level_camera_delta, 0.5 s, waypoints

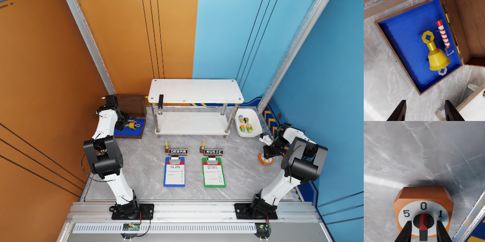R 531 819 430, 1 100 1, 97 -1 25, 30. L -345 707 581, -8 90 43, 46 -36 82, 47. Camera 863, 1 76 65, 100 -1 0

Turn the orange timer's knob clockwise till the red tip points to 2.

R500500500 L465571571494458471501
